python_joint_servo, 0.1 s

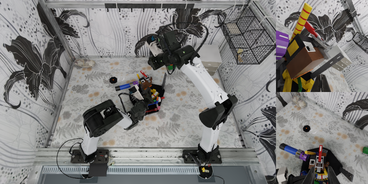R joints 32 111 125 -61 -6 -1, 414 -25 316, 52 44 -73, 60 -80 -6, 23. L joints -55 113 40 71 -35 -49, 349 -17 149, 94 -33 -1, -22 -66 72, 0. Camera -125 39 903, 52 1 -86, 0 -100 -1
right.servo_j([0.560, 1.941, 2.181, -1.066, -0.103, -0.024])
right.gripper.move(0.023)
left.servo_j([-0.963, 1.979, 0.706, 1.232, -0.617, -0.853])
left.gripper.move(0.000)

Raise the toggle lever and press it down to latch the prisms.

right.servo_j([0.598, 2.028, 2.139, -1.004, 0.005, 0.015])
right.gripper.move(0.025)
left.servo_j([-0.946, 1.996, 0.711, 1.267, -0.628, -0.834])
